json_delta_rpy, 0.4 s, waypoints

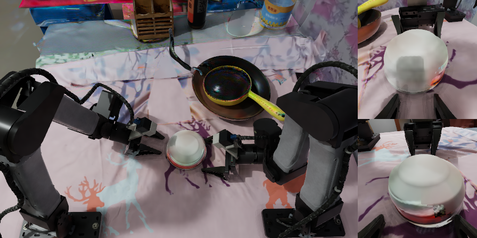R 190 -76 21, 12 94 -32, 99 -14 -5, 93. L 222 65 29, -16 -91 -38, -98 18 0, 46. Camera -78 9 722, 49 -1 -87, -2 -100 0

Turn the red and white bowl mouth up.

{"right": {"position": {"x": 13.8, "y": 13.7, "z": 4.6}, "rotation": {"roll": 1.0, "pitch": -2.3, "yaw": -2.0}, "grip": 1.00}, "left": {"position": {"x": -0.6, "y": -15.8, "z": -0.1}, "rotation": {"roll": -2.7, "pitch": 1.3, "yaw": 0.2}}}
